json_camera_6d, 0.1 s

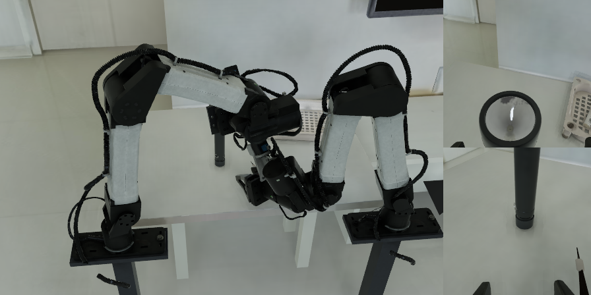R 63 67 1221, -56 -25 79, 81 -38 46, 45. L 15 -98 1187, -31 -34 89, 94 -28 21, 84. Camera 876, 0 -78 -63
{"right": {"position": [0.063, 0.067, 1.221], "rotation": [-0.184, -0.893, -0.411, 0.807, -0.376, 0.456], "gripper": 0.045}, "left": {"position": [0.015, -0.098, 1.187], "rotation": [-0.179, -0.896, -0.406, 0.935, -0.283, 0.213], "gripper": 0.084}}

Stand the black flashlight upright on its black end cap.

{"right": {"position": [0.067, 0.068, 1.225], "rotation": [-0.192, -0.893, -0.407, 0.816, -0.376, 0.439], "gripper": 0.046}, "left": {"position": [0.015, -0.083, 1.179], "rotation": [-0.147, -0.903, -0.403, 0.935, -0.259, 0.240], "gripper": 0.084}}
